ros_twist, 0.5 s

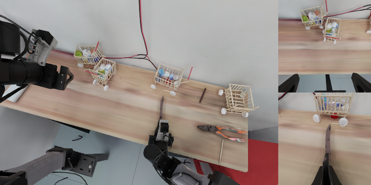R 250 -31 33, 90 17 -40, 18 -98 -1, 11. L 271 350 313, 47 -1 -88, 0 -100 2, 92. Camera 109 33 751, 35 9 -93, 25 -97 0

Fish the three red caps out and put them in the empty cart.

right_twist: {linear: {x: 0.040, y: 0.011, z: -0.005}, angular: {x: 0.00, y: 0.00, z: -0.09}}
right_gripper: {position: 0.000}
left_twist: {linear: {x: 0.000, y: 0.000, z: 0.000}, angular: {x: 0.00, y: 0.00, z: 0.00}}
left_gripper: {position: 0.092}
